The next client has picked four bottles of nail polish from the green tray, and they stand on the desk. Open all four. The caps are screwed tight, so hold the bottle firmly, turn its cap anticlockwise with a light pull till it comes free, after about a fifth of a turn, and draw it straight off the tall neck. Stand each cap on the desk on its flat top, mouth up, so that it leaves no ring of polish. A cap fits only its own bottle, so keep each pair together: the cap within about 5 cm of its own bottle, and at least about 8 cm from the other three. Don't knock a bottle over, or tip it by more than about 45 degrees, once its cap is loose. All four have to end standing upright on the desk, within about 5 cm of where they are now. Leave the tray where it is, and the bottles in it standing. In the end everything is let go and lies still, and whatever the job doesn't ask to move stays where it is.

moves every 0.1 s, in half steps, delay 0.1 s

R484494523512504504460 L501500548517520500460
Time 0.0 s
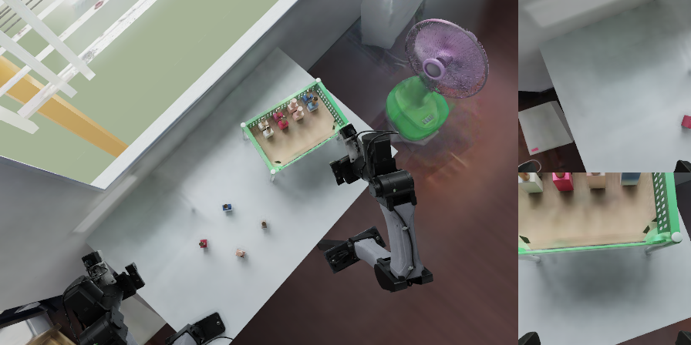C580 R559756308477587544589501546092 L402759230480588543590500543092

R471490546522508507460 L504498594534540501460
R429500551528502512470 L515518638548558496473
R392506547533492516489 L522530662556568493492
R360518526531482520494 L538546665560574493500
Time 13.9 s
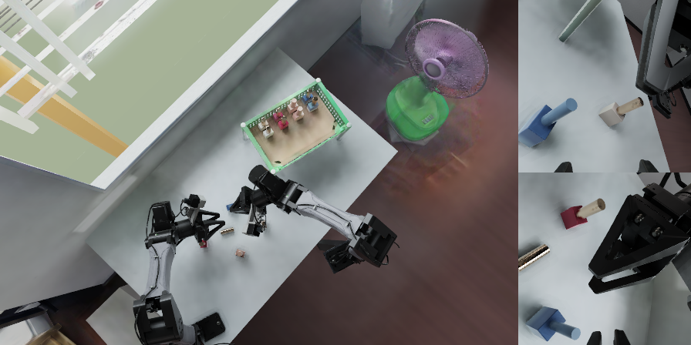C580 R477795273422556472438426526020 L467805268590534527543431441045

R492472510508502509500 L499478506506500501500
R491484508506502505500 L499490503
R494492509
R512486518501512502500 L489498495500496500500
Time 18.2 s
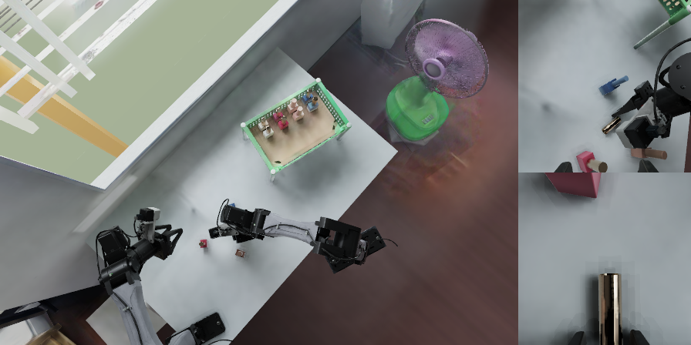C580 R474829258458590488474501597031 L436779260557564551582450471045

R492500503
R492500503
R493498500
R493498500
R493498500
R494498502
R494498502
R494498502
R496498501
hold
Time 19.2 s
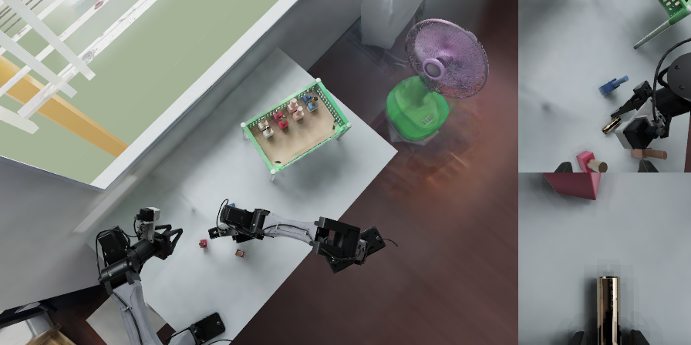C580 R474829259457589488473500596031 L436779260557564551582450471045

hold
hold
hold
R500500500499500498469
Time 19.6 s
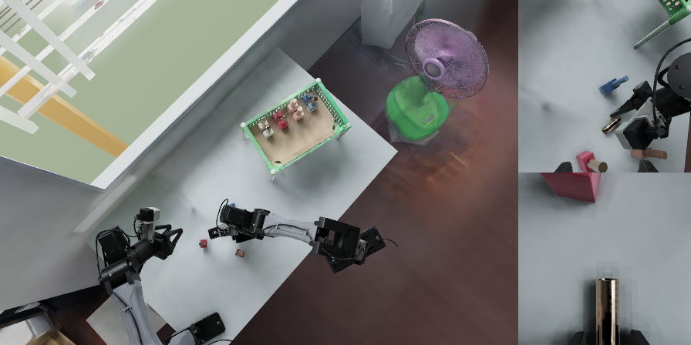C580 R474829259457589488473500596031 L436779260557564551582450471045

R500500500499500498469
R502500499499500498486
R506502498499500498486
R506502498499500498486
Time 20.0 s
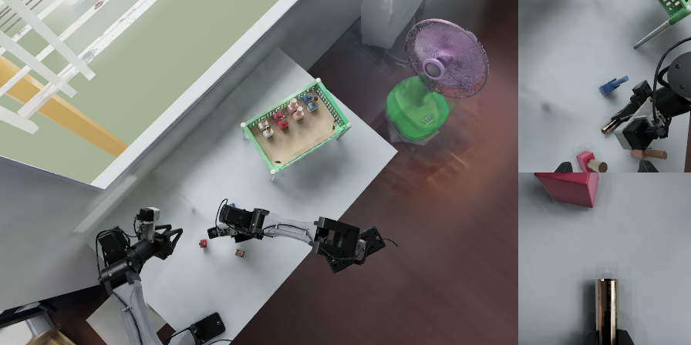C580 R473829259456589488473499596014 L436779260557564551582450471045

R506502498
R506504498
R493472493495500511490
R479442488493500525490
R465406488486502543490 L493502507499494503500
R453374491481504564490 L486504515497486507500
R453348498476502585490 L499510520495480506500
R458338507472500597490 L514512527493474505500
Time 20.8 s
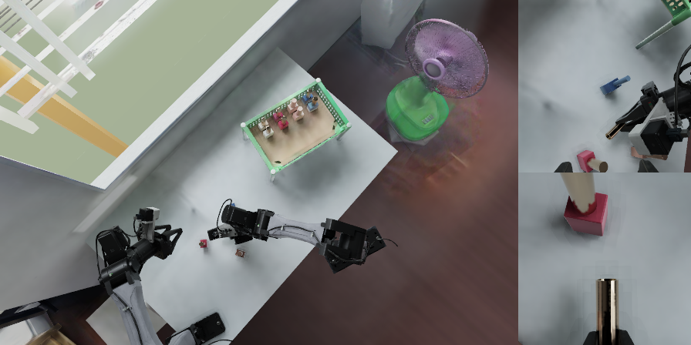C580 R470821257443581484472499596014 L435779260556565552583450474045

R474344515475494597490 L557516526492468498500
R481346515477486598490 L594512520491464494500
R492356513488482588490 L619498503497468485500
R502364513496478583490 L620486495502472479500
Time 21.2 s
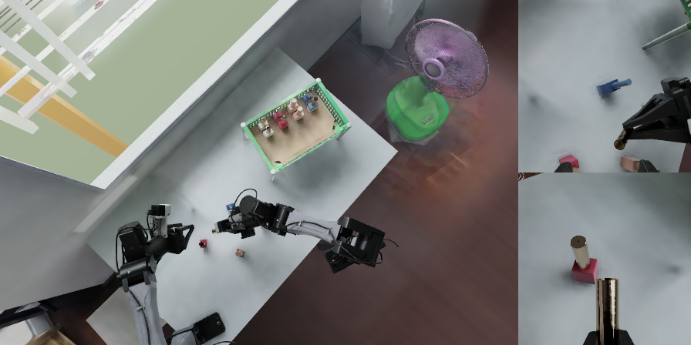C580 R468808260418552476472500596014 L446785261552569550584447488045

R508392512500484560490 L584488488506480484500
R510418510501492543490 L555492489508488490500
R508436504500494529490 L522492500509492496500
R507448500499496520490 L508492504510494500500
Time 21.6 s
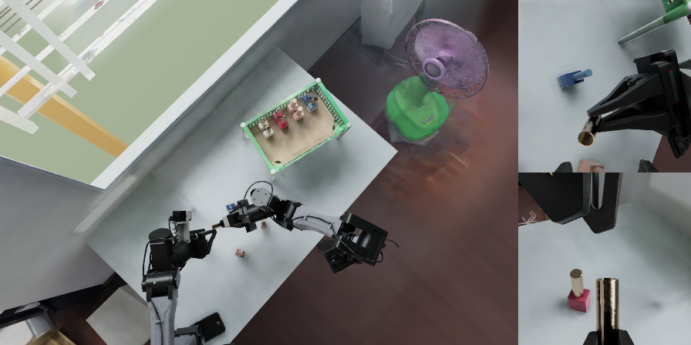C580 R469800263410532471468495595014 L461785257554567551580440494045

R507452500500498517490 L506490508511496502500
R508458502500500514490 L505490507511498502500
R508460502499500513490 L506490505511498502500
R508462502499500513490 L505492504511498502500
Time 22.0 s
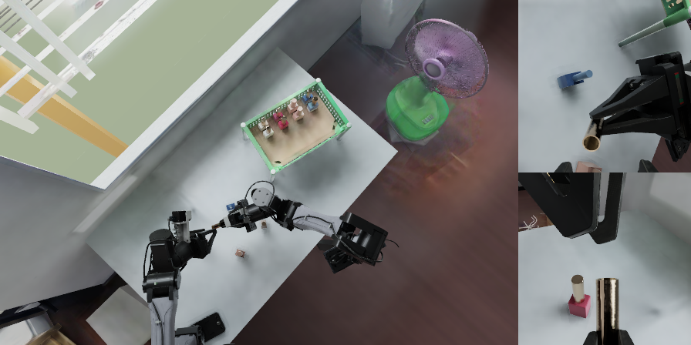C580 R469798262409529470467494594014 L461785258554566552579439495045

R507466503500500510490 L505490504509498503500
R504478502500500507490 L501490504507498503500
R502492499 L499494506
hold
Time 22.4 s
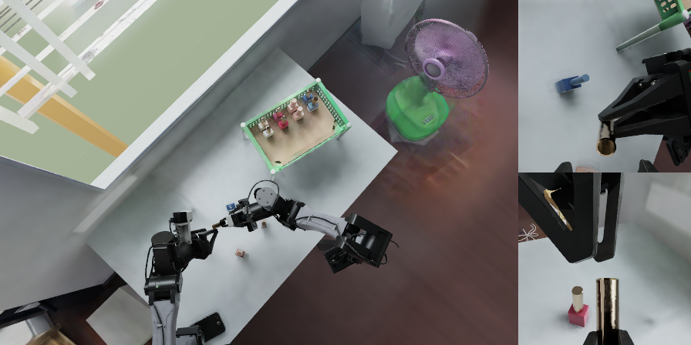C580 R469793263408524470467492594014 L462784258553565555580440494045

R502504499
hold
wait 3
L509506503497504499495
L517512510496508501495
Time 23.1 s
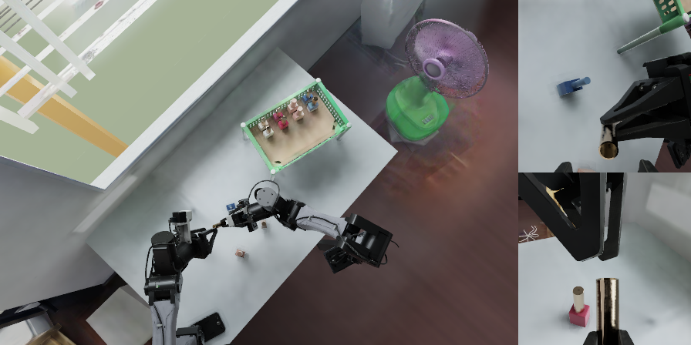C580 R469793263408524470467492594014 L461784258552565556580441494044

L523520516493510500494
L522526521490510500494
L516520523492506498494
L510510522494504499494
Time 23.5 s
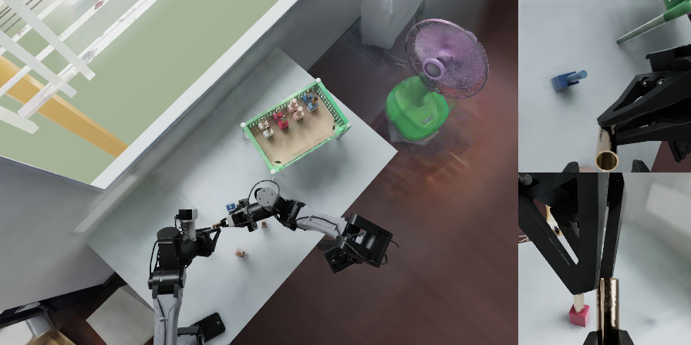C580 R469793263408524470467492594014 L465789259555567550580440494034

L507500517499504498494
L503496515500502500494
L502494513502502499494
L502494513502502499494
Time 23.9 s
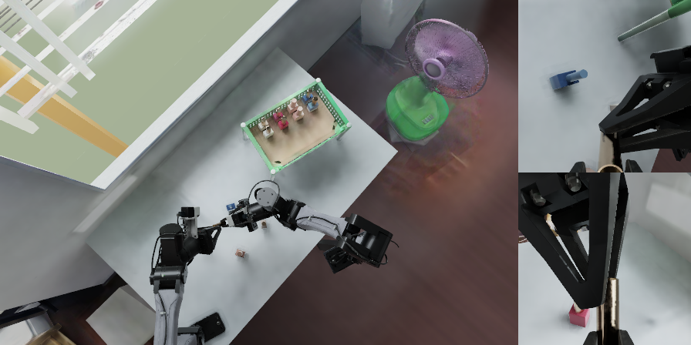C580 R469793263408524470467492594014 L465789260555568549580440494027

L502494513502502499494
L502494513502502499494
L502496511500502500494
L502498506500502500494
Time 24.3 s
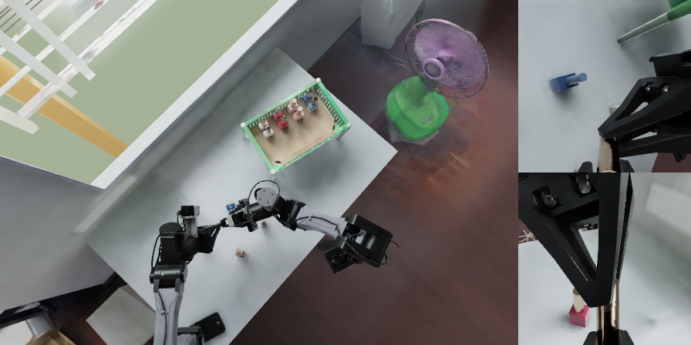C580 R469793263408524470468492594014 L465789261555568549580440494017

L501500502500502500494
L500500500500502500495
L500500500500500500495
R500502500499500498530 L498500497500500500486
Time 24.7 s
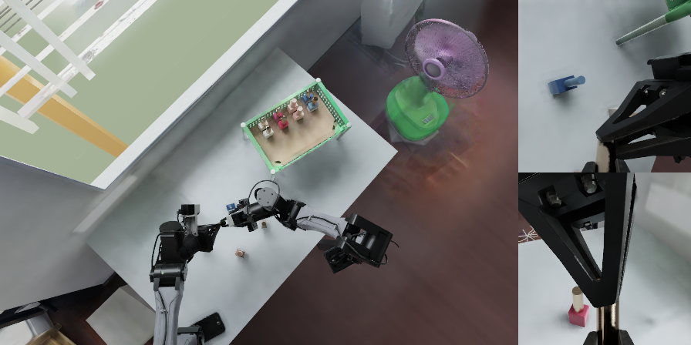C580 R469793263408524470468492594014 L466789262555568549579440493014

R500502500499500498530 L494498495500498500486
R519492496503496505524 L478496486498488504487
R539482493510490510500 L463494477496478508490
R563490493511484512500 L469512483484472516490
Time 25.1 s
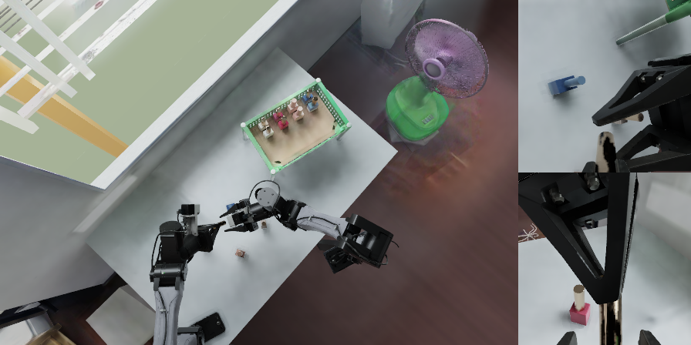C580 R471794262408525470467492594043 L465789262555568549580440494014

R574500498513478513500 L475530488471468525490
R605534501503476505500 L492562503458468541490
R631560497496472498500 L509582516451470556490
R643564499494480499500 L516608520452470572490
